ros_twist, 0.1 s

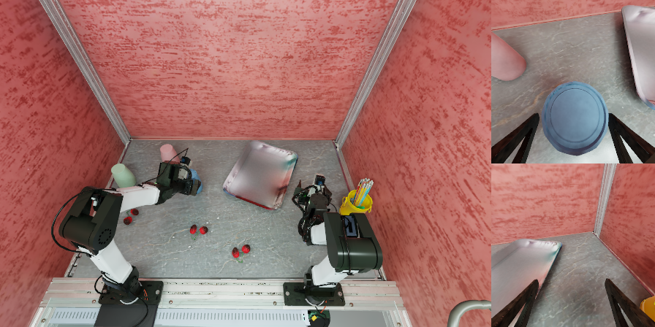R 372 -342 129, 96 -19 -18, -20 -98 -3, 94. L 420 175 74, 68 -21 -71, -30 -95 0, 94. Camera -147 -69 895, 63 0 -77, 1 -100 1

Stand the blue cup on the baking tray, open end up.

right_twist: {linear: {x: 0.000, y: 0.000, z: 0.000}, angular: {x: 0.00, y: 0.00, z: 0.00}}
right_gripper: {position: 0.094}
left_twist: {linear: {x: 0.015, y: -0.001, z: -0.022}, angular: {x: 0.00, y: 0.00, z: 0.00}}
left_gripper: {position: 0.094}
